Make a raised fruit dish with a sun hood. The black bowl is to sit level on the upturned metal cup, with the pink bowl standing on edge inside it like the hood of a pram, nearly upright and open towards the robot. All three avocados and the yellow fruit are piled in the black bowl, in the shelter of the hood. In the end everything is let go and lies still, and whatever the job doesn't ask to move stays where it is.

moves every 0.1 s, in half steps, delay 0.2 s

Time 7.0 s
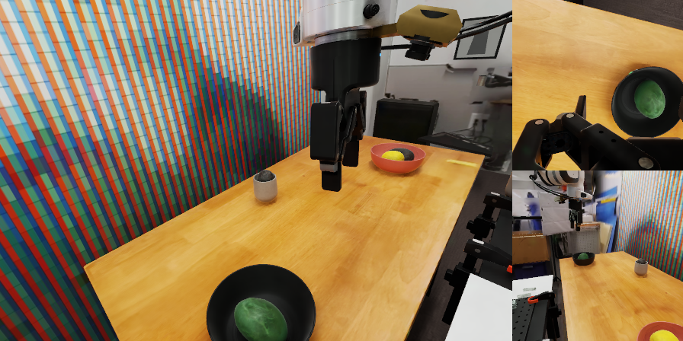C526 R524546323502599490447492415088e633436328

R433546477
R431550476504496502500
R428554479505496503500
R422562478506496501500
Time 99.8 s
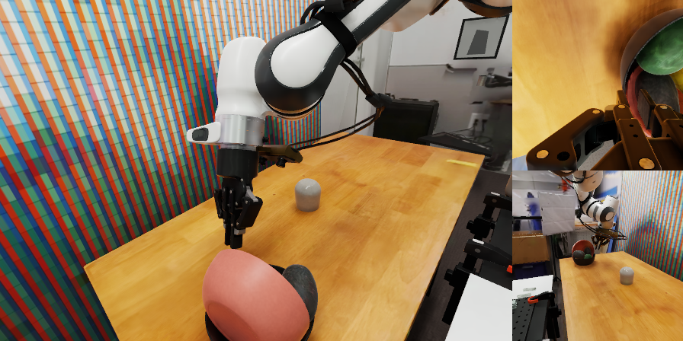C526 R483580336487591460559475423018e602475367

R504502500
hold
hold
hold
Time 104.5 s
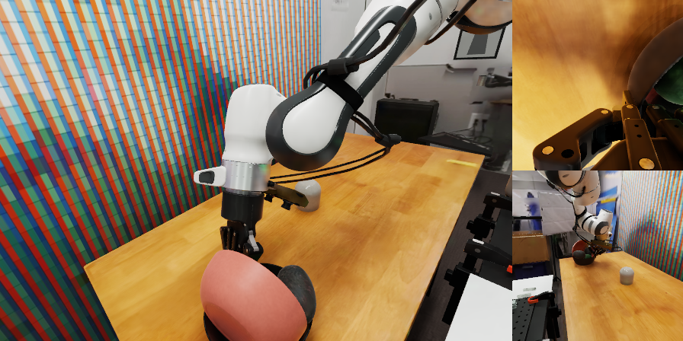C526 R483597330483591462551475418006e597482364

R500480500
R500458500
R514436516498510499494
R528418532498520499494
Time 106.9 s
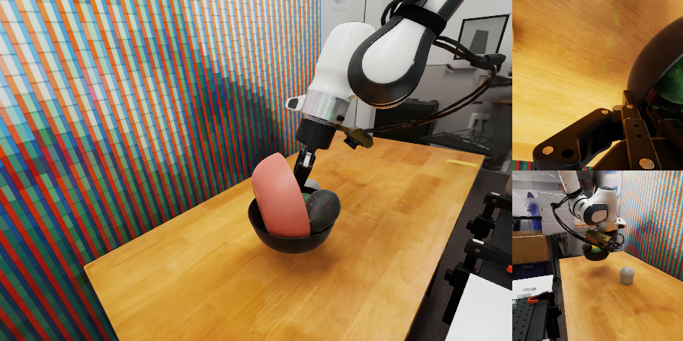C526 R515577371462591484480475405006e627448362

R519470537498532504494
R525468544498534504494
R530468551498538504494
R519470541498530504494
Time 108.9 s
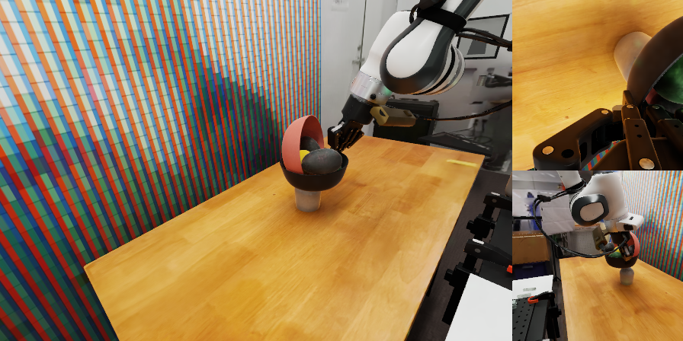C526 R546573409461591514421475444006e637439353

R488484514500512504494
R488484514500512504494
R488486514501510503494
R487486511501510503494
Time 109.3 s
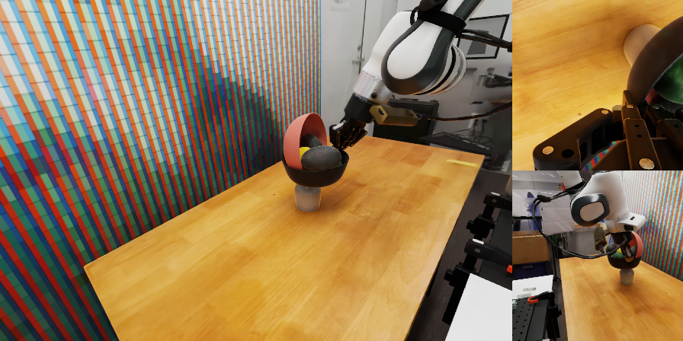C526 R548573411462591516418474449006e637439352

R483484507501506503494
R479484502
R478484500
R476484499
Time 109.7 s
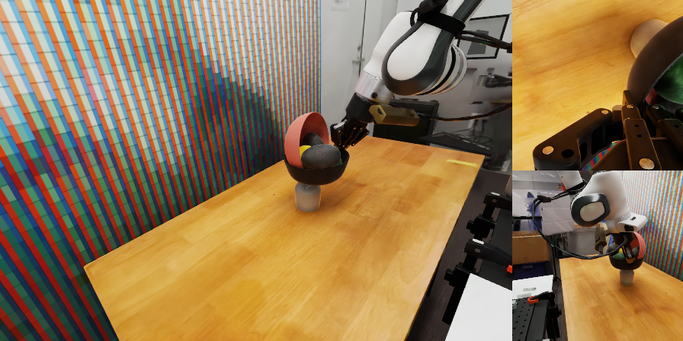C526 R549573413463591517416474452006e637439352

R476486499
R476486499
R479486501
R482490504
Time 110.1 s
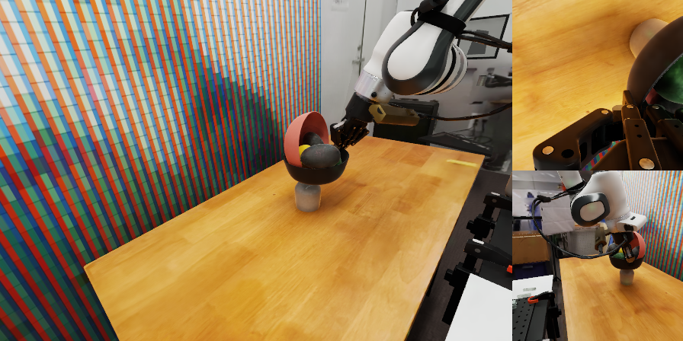C526 R548573412463591517416474453006e637439351

R487494507
R492498507
R495502504
R497506501
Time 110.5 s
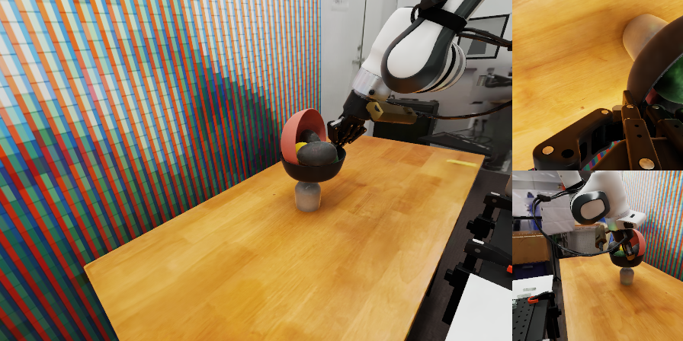C526 R546571413461590518416474453006e637439351

R498506499
R499506497
R499506497
R499506497
R498504499
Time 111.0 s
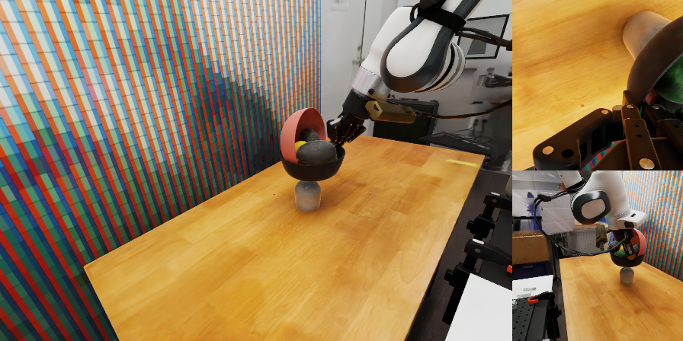C526 R546571413462591518416474453006e637439351

hold
hold
hold
hold
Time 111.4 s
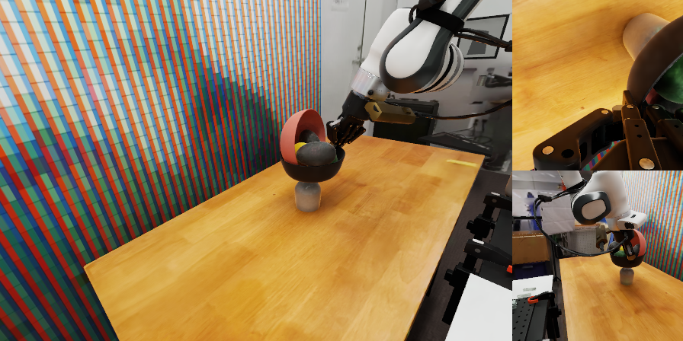C526 R546571413462591518416474453006e636439352

hold
R500510500
R501518498
R500522500
R499524502
R498522504
R497518505
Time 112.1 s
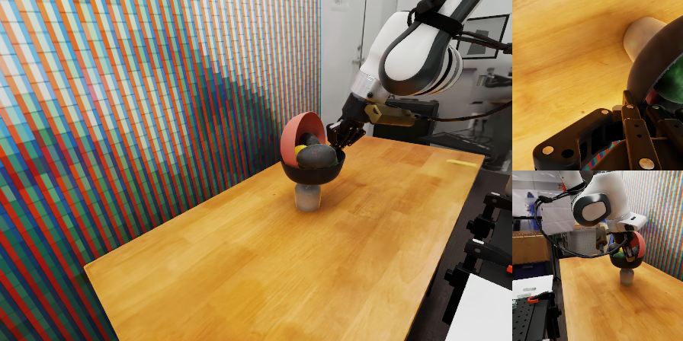C526 R546574412462591516416474453006e636440353

R496518507
R496516507
R496510507505502503494
R496506507505502503494
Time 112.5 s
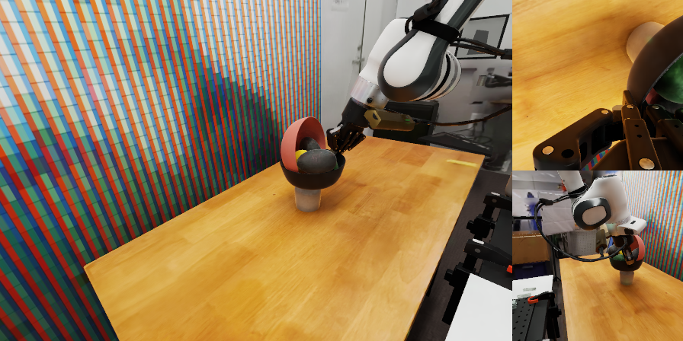C526 R546577412463591516416474453006e634441354

R497502505
R497500505
R497500505
R497500505
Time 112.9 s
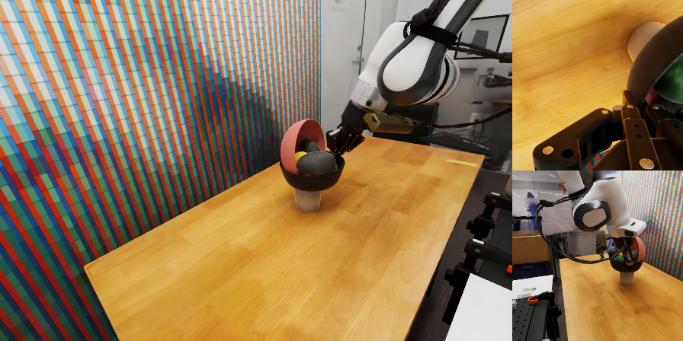C526 R546577412462591516416474453006e634442355

R498500504504500502514
R500500500502500501514
R503500499500500500513
R504504497500500500505
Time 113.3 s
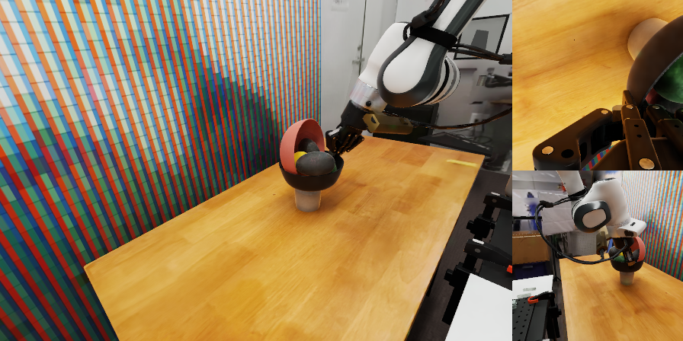C526 R545577413461590518416474453015e633442355

R505504496
R505504496
R505504496
R505504496
R505504496
R504502497
hold
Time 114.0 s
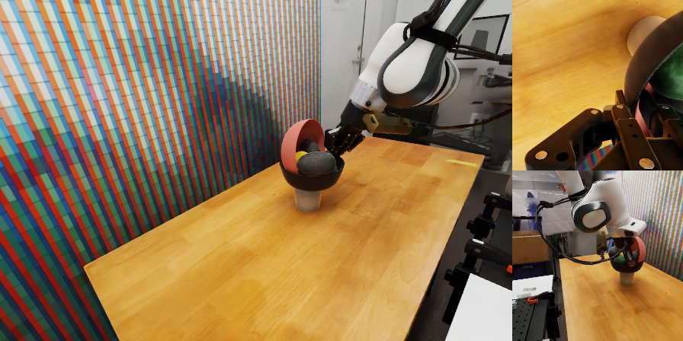C526 R546577413461590518416474453020e633442355

hold
hold
hold
hold
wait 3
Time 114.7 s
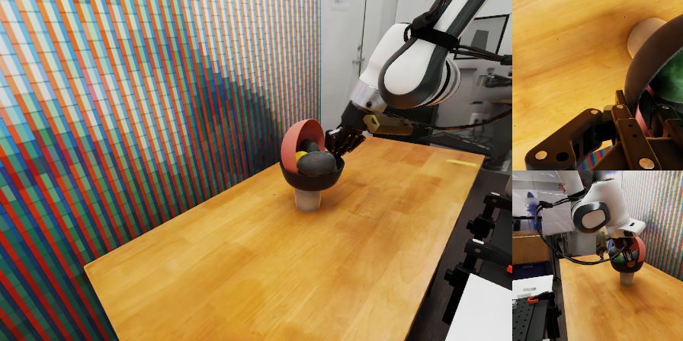C526 R546577413461590518416474453020e633442355

hold
hold
R505490498
R509482496
R514470494
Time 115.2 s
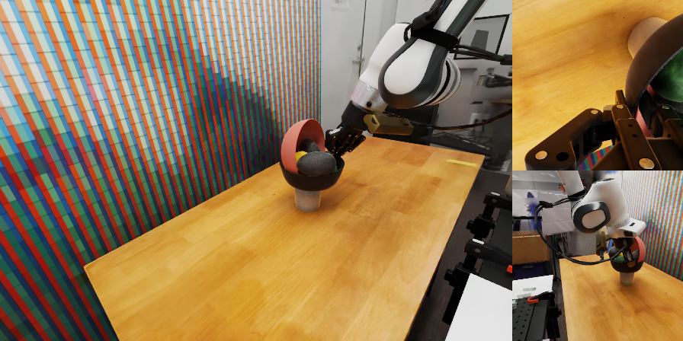C526 R546577413461590518416473453020e634442355

R520458492
R526450489
R531444487
R540430480
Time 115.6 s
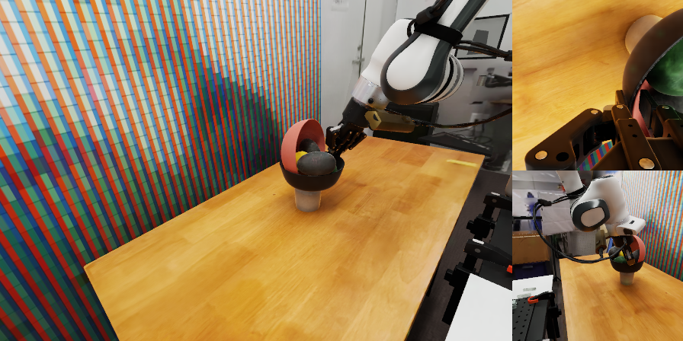C526 R546574413460590519416472453020e636440353

R548418477
R562408462498498495540
R578402448500498496540
R590402434500496496540
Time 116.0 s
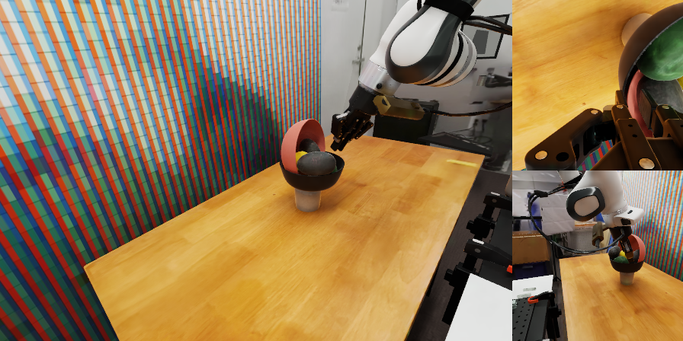C526 R551565411460590518416472454023e642436343

R597400424502496496540
R574424439502498496540
R548448455503498499537
R524470472502498501528
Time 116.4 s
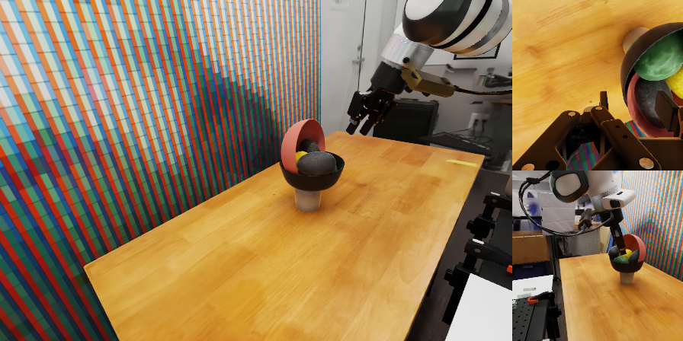C526 R562553404462591518415474454059e648432323

R510486480498498504519
R503492486496498503510
R499494488494498504500
R496492491
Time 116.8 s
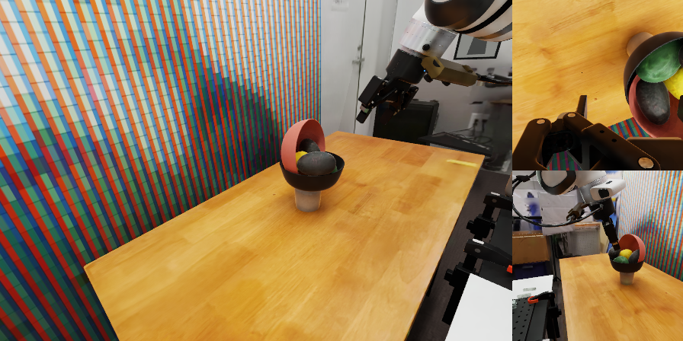C526 R566550401463591520415475453088e651432313

R495492493
R495492497
R495494497
R496498500
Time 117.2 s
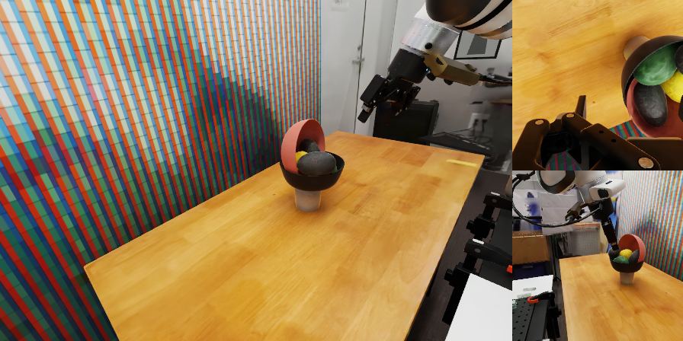C526 R566549400462591518416474453088e652432312

hold
hold
hold
hold
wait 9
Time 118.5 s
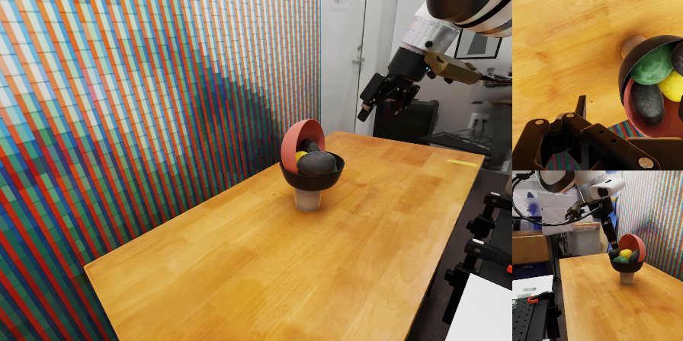C526 R565549400461591518416473453088e652432312

hold
hold
hold
hold
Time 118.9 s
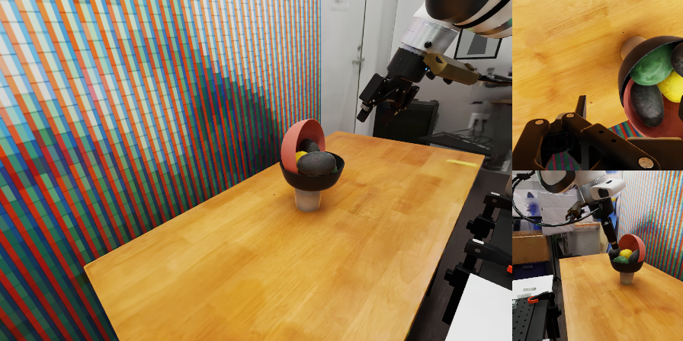C526 R565549400461591517416473453088e652432313

hold
hold
hold
hold
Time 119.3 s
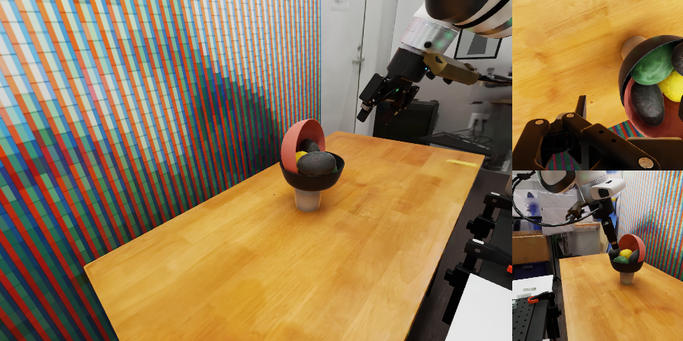C526 R565549400461591517416473453088e652432313

done
